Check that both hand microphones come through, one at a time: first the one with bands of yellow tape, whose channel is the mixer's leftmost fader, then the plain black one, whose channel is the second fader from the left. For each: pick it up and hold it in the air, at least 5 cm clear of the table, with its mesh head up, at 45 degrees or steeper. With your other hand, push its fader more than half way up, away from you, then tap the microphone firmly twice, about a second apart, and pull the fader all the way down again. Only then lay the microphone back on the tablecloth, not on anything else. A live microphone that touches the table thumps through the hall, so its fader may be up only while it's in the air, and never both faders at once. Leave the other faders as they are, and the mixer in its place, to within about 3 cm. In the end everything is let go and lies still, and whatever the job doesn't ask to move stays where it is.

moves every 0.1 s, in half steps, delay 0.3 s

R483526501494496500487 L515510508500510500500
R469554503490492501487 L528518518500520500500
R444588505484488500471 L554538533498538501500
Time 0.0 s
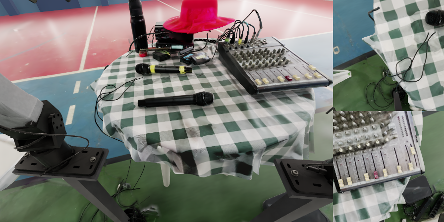C542 R601510350505588547599501488092 L429512369504587549599504485092

R433604505483486499477 L576552543496554501500
R425612501482484497467 L592564550494564500500
R425616501480486498477 L599568552494570500500
R429612503482486497469 L604566551496574501500
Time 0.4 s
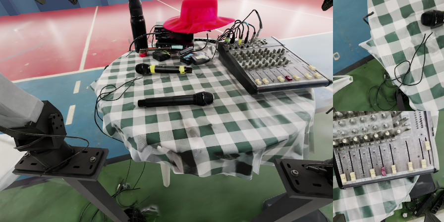C542 R594522352501592539600502494063 L433515372508587549597506475092

R433612505480488498479 L605566550497576500500
R447592503483492499484 L607566548496576498500
R462570501486494499493 L605566547496578498500
R480534501493498498500 L608560550499578498500
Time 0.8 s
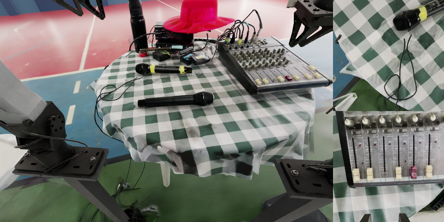C542 R582540352497595530600501505025 L445524380520588543585506447092

R491514502 L608548555503578495500
R497504503 L609542557505578493500
R500502503 L608544555505578493500
R498502504 L609550551502580493500
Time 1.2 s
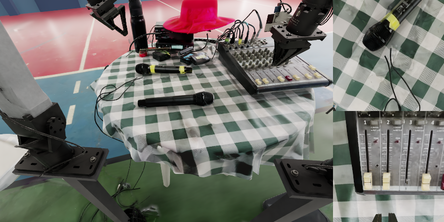C542 R575553352496598520599502510008 L462539389533591525555503417092

R498502504 L608552550502580493500
L593544544503570492500
L581534536505560490500
L562520526505546490500
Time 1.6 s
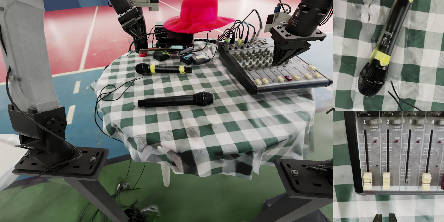C542 R575553353496598520600502510008 L477548398539592509520501402092

L552512521505536490500
L536508511502524490500
L526506506502514490500
L518502500501508492500
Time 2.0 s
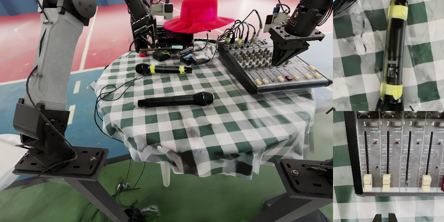C542 R575553353497598520600501510008 L487555404540592497492501400092

L517500496498506491500
L517500496498504491500
L517500496498504491500
L513502497498502494500
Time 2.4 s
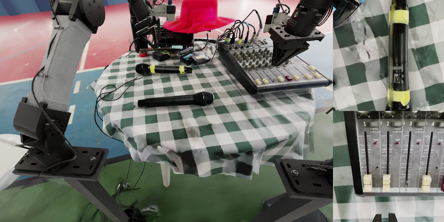C542 R575553353497598520600501510008 L488556405540592496486502401092

L512502498
L507504499
L504504502
hold
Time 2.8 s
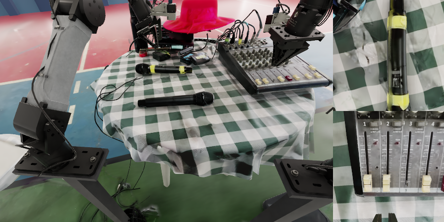C542 R575553353497598520600501510008 L490555405543590495485502401092

hold
hold
hold
hold
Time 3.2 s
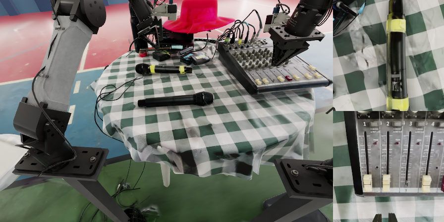C542 R575553353497598520600501510008 L491556405543590494484501401092

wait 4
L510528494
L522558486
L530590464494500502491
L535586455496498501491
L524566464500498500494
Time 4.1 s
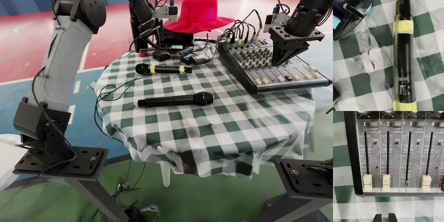C542 R575553353497598520600501510008 L492560407544590496484504401092

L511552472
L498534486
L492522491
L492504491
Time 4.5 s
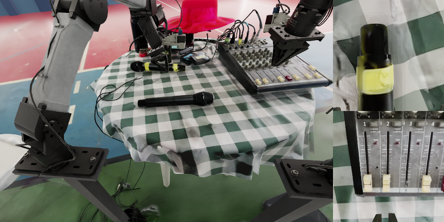C542 R575553353497598520600501510008 L499581402543590493482501402083

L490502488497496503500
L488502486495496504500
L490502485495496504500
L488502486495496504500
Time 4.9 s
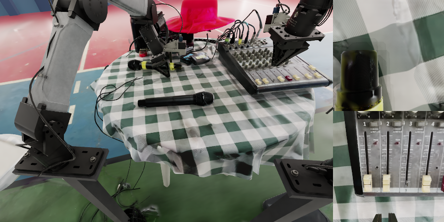C542 R575553353497598520600501510008 L500585402545589495482504402083

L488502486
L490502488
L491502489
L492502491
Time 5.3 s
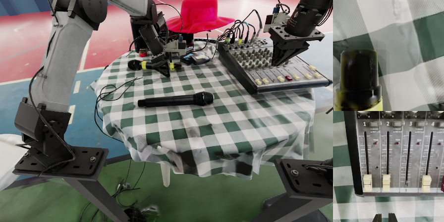C542 R575553353497598520600501510008 L500585402545589495483503401083

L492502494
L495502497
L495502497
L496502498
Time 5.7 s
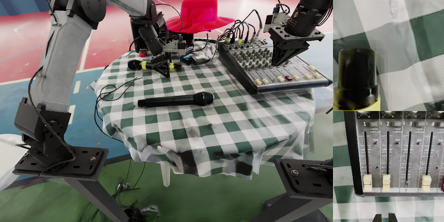C542 R575553353497598520600501510008 L499585401545589495484503401083

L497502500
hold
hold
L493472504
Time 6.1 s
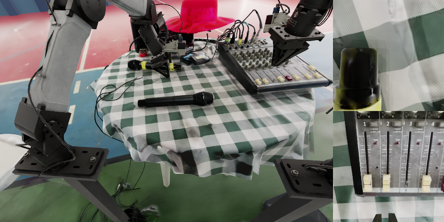C542 R575553353497598520600501510008 L499585401545589495484502401083

L489444509
L473426531504504499500
L468410561515506493500
L453442577518510487500
L440488577517512489500
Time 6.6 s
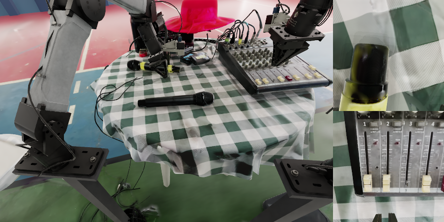C542 R575553353497598520600501510008 L496582397539591488485494401083

L457540555509514492500
L480562535506514492500
L501556523508512491500
L507548515508510491500
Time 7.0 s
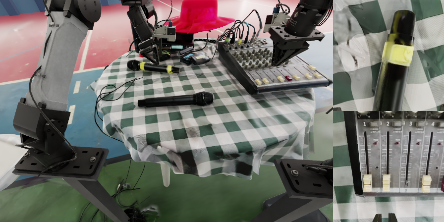C542 R575553353497598520600501510008 L487574405540591492485498401083

L511532509503510492500
L511516509503508492500
L510508512503508492500
L510504512505506490500
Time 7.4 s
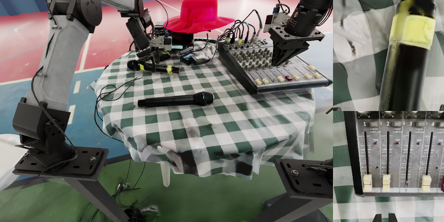C542 R575553353497598520600501510008 L485583407540591492482499402083

L512504514505506490500
L512504514505506490500
L512504511503506492500
L509500511503504492500
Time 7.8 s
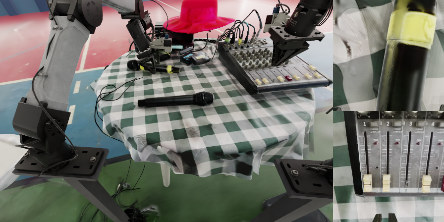C542 R575553353497598520600501510008 L484584407540591491482499402083

L506494510503502495500
L504494507
L501494504
L500496503
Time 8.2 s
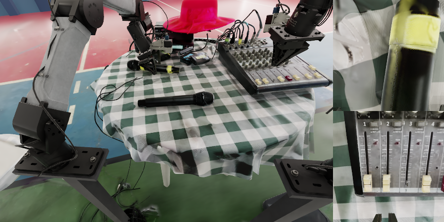C542 R575553353497598520600501510008 L486585407542590491479500402083

L497496503
L497496503
hold
hold
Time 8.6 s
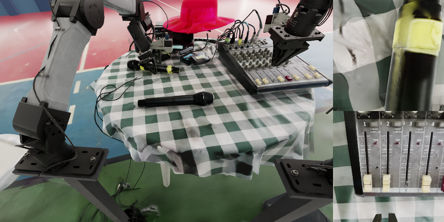C542 R575553353497598520600501510008 L486585408543590491478501402083

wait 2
L497498490500514500500
L493498480500528500500
L496502483502526499460
L498508491502518499460
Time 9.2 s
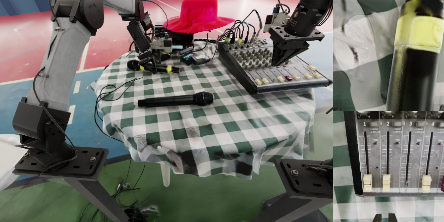C542 R575553353497598520600501510008 L486584408543590492478501402083

L499510496500510500460
L499510496500504500460
L499508498500502500467
L497510497498502501467
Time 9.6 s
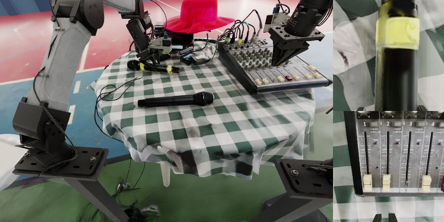C542 R575553353497598520600501510008 L485583406542590488468502405039

L497508497498502501467
L499470496
L500432494498500501490
L511394482488478505490
L526364475485454507490
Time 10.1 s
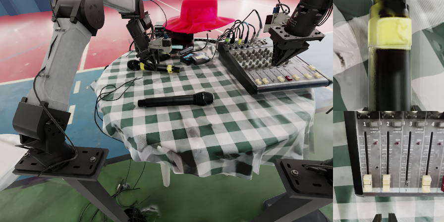C542 R575553353497598520600501510008 L485583406542590487468501405034

L537376460479434513490
L546388445472420516490
L549390440470414517490
L541394437467410517490
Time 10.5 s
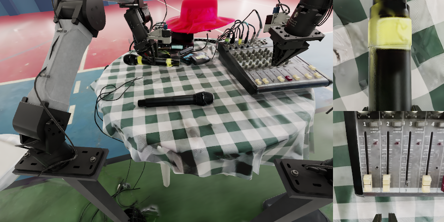C542 R575553353497598520600501510008 L485574402540590481478489403034

L530408440464406520490
L526418444462404520490
L526426447460404518490
L525426450460406518490
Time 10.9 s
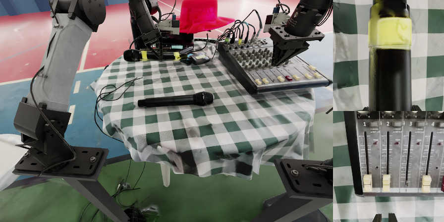C542 R575553353497598520600501510008 L492564394537590480516472405034

L525424450459406517490
L525424452460406515490
L526422454462406514490
L525422452460406515490
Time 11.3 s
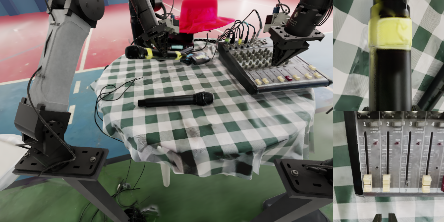C542 R575553353497598520600501510008 L495561388535591477553460425034

L525426455459406514490
L524428454458406515490
L522430455458406515490
L523430456458406515490
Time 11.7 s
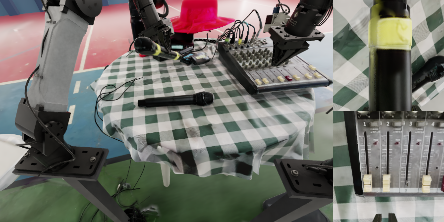C542 R575553353497598520600501510008 L499557383536590474585457469034

R482516500 L523430456458406515490
R463534503 L523430456456406514490
R457552499 L523430456456406514490
R469562495496506498500 L523432456456406514490
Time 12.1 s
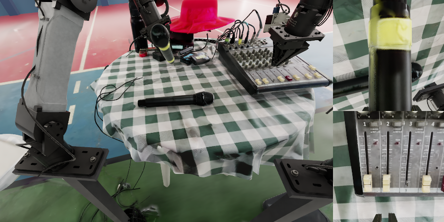C542 R574553353497598521599501510008 L501554380538588471592466517034

R488558495496506498500 L523432456458410512490
R498552494495506497500 L521434456458412512490
R503536495495504497500 L519438460465428509490
R505522493497504497500 L516442466473440505490
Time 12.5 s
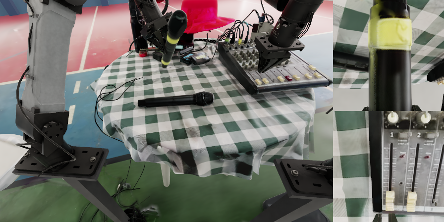C542 R567560355495597522599502512008 L503551377541586471578483560034

R506510495 L512446471483462501490
R505506493 L509448477490476498490
R505504493 L507450478496486495490
R506504495 L509450479499492493490
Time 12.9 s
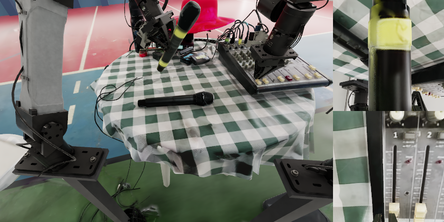C542 R567565355495598521599502510008 L505549375544585472554500584034

R505502496 L507450478501494492490
L509450479501496492490
L507456481502496493490
L505470488502498493490
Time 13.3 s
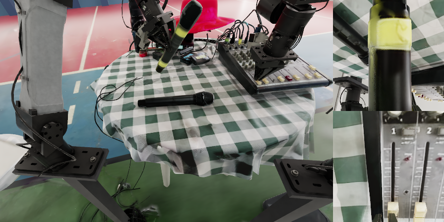C542 R567566354496598521600502510008 L505549375544585472549504587034

L503486495
hold
L499508498
L497508500
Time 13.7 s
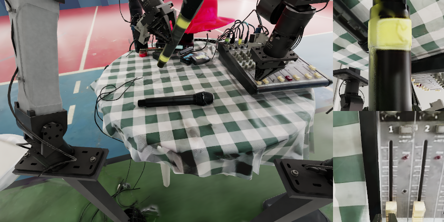C542 R567566354497598520600501509008 L506542372548584474547500588034

L497506500
hold
hold
hold
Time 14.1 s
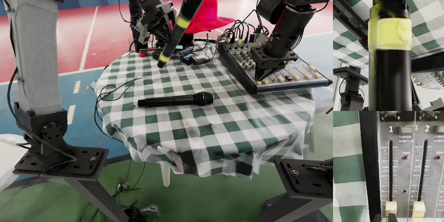C542 R567566354497598520600501509008 L506542372548584474547501588034

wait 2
R501506502
R505512503
R506516500
R506520500
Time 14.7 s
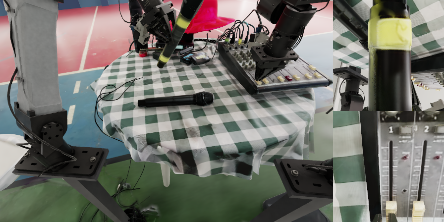C542 R567566354497598521600501509008 L506542372548584473547501588034

R504524502
R504526505492500499500
R503526513490500498500
R502524524490500498500
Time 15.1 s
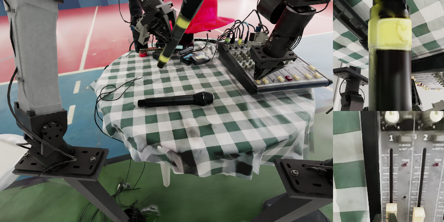C542 R567566356496597524600501509008 L506542372548584473547501588034

R501522536489498499500
R500522540489498499500
R500522537489498499500
R502522533489498499500
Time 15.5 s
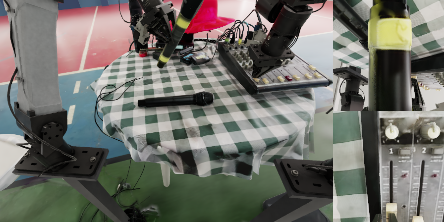C542 R567566359497597525600501509008 L506542372548584473547501588034

R503522516487500500500
R504522505487500500500
R505490493490494501500
R503456492493490504500
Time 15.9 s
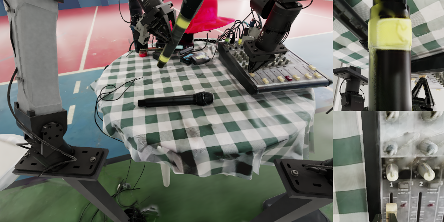C542 R566565365498596526600500509008 L506542372548584473547501588034

R492406494502482506500
R479364503515476511500
R460342500523468515500
R444344495527462516500
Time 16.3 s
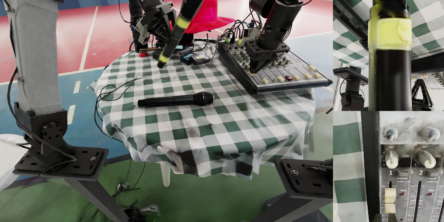C542 R567563362498598520599499512008 L506542372548584473547501588034

R429356487524456516500
R422362482521452516500
R421362481521452516500
R421360478523452517500
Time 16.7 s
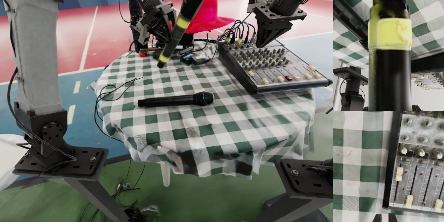C542 R562540361491595529597502525008 L506542372548584473547501588034

R417362479524452516500
R411368481524450516500
R392398497521450516500
R375432514516452513500
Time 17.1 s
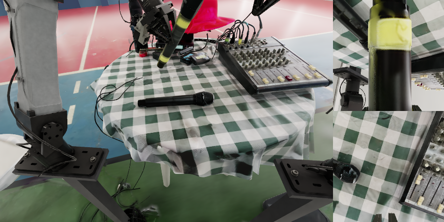C542 R551518357477591536588503547008 L506542372548584473547501588034

R383476523506460508500
R401500526504470505500
R442506518501482504500
R468500512501488504500
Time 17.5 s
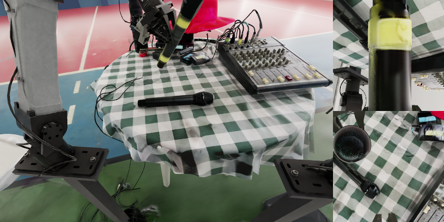C542 R535500356461582542574501568008 L506542372548584473547501588034

R482496507500492503500
R485496507500494503500
R485498507500494503500
R485502507498494501500
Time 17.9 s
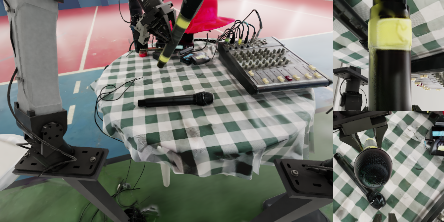C542 R528501358457582539568500573008 L506542372548584473547501588034

R488504505
R491502502
hold
hold
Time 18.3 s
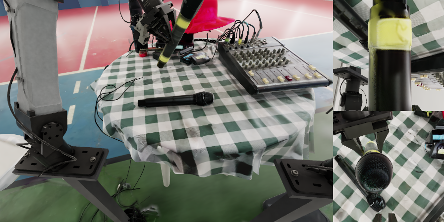C542 R526501359456581539567501574008 L506542372548584473547501588034

hold
hold
hold
R485530505
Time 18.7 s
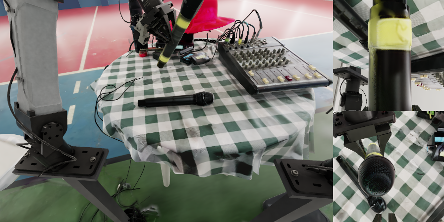C542 R525501359455581538566501575007 L506542372548584473547501588034

R471558509
R456600514
R458616515496504498500
R478580505499506498500 L504494499
R488562495492504497500 L524482488497504490490
R514506480488504495500 L537474479493506482490
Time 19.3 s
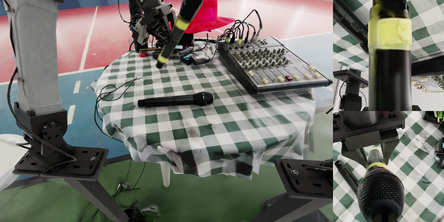C542 R519510362453579539564500577007 L504544373545586475546502589035

R538456468488502495500 L540470479493504480490
R543430471493502498500 L537470482493504480490
R538416489 L516480497498500488490
R515472505 L496492511
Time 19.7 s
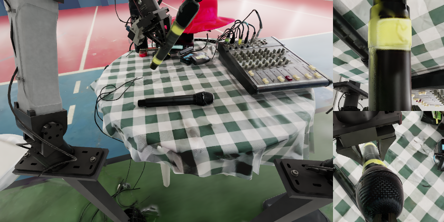C542 R519513361455581539565500576007 L502546373542588475547503588035

R491530521 L489502512503496503490
R468590527 L491504511504496505490
R460620524495504497500 L491504508502496506490
R474590509493504495500 L494502505
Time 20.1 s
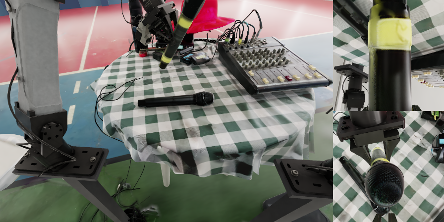C542 R522503358454580539565501576007 L508542370549582471549501587035

R486574493486502493500 L514492488496502493490
R513520476484500493500 L527484479491504487490
R535474465484500493500 L530482477490504485490
R542446467488500495500 L529484478490504485490
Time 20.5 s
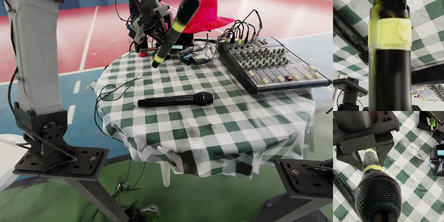C542 R518511364453576544566498575007 L502545375542588478545501589035

R534426487 L510492494496500493490
R554458496498508501500 L489504509
R577494498494516500500 L482510513505498509490
R605538497486530493500 L483512511506498510490
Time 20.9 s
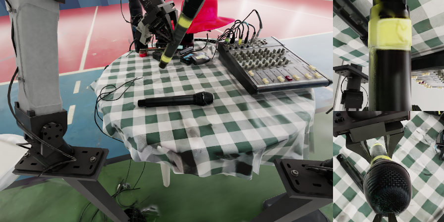C542 R522506357456582537565501576007 L508542370549582471548502588035

R623558490482538491500 L483510511506498510490
R619582498481546490500 L485510510505500509490
R608600510480550488500 L488506508504500505490
R599618518478554487500 L492504506
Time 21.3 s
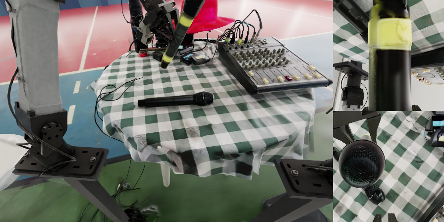C542 R533507358461585536572504570007 L508542370550582471548502588035

R599624521477558485500 L494502502
R599622521479560484500
R600622522477560483500
R592626522477556483500
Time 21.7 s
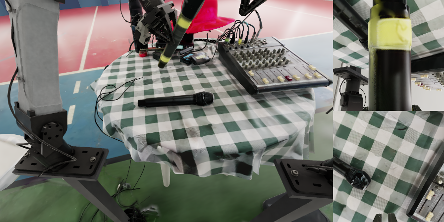C542 R547524360473591531586507551007 L507542372548584473547501588035

R586636521477552483500
R567630514481540484500
R555620509487532488500
R538596502491522489500
